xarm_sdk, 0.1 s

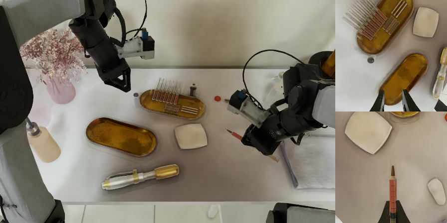R 231 -204 67, 27 33 -91, 74 -67 -2, 10. L 347 107 146, -1 -32 -95, -91 -38 14, 26. Camera -81 -2 573, 62 0 -78, 0 -100 0
right.set_servo_cartesian([231.0, -203.9, 66.9, -178.5, -24.8, 47.2])
right.set_gripper_position(88)
left.set_servo_cartesian([347.4, 106.8, 146.1, 171.8, -16.8, -64.9])
left.set_gripper_position(242)

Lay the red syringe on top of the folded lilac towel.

right.set_servo_cartesian([229.8, -242.2, 72.3, -179.2, -26.1, 49.4])
right.set_gripper_position(41)
left.set_servo_cartesian([357.5, 80.9, 138.0, 170.9, -19.2, -73.3])
left.set_gripper_position(239)
